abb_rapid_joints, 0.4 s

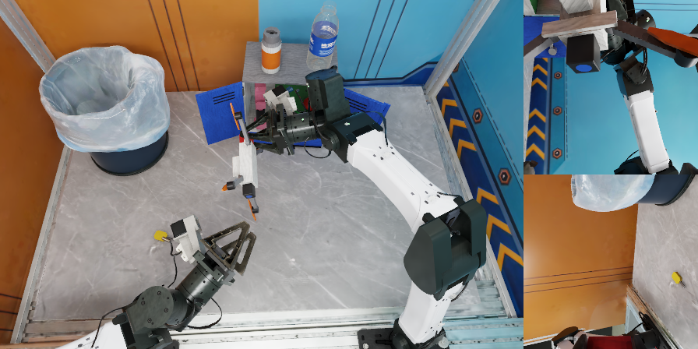R joints 23 112 98 -21 -60 58, 401 26 273, 3 96 -28, 0 -28 -96, 28. L joints -64 52 19 42 -19 -87, 190 35 275, 69 -70 15, -11 11 99, 93. Camera 2 18 860, 47 -3 -88, -5 -100 0
T_ROB_R: MoveAbsJ [23.0,111.6,98.3,-21.4,-60.4,58.2], vmax, fine, tool0;
T_ROB_R: g_MoveTo 27.6;
T_ROB_L: MoveAbsJ [-64.3,51.6,19.0,41.8,-18.7,-86.7], vmax, fine, tool0;
T_ROB_L: g_MoveTo 92.8;

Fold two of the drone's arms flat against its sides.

T_ROB_R: MoveAbsJ [22.5,109.0,98.5,-17.2,-63.2,59.5], vmax, fine, tool0;
T_ROB_R: g_MoveTo 0.0;
T_ROB_L: MoveAbsJ [-62.4,57.5,21.5,49.0,-14.7,-90.0], vmax, fine, tool0;
T_ROB_L: g_MoveTo 92.5;
